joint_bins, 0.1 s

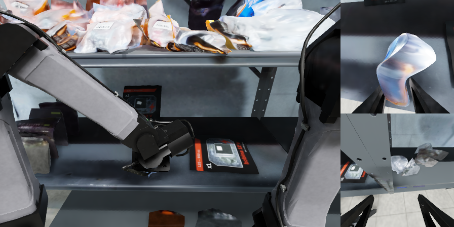R joints -97 88 75 -77 -56 -94, 108 -510 222, 82 -10 -56, -9 -99 5, 92. L joints -62 95 45 -24 -40 -61, 243 16 41, 67 12 -73, 11 -99 -6, 47. Camera -179 -60 434, 89 3 -46, 2 -100 -2

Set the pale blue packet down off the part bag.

128 128 128 128 128 128 255 128 129 126 131 128 128 8
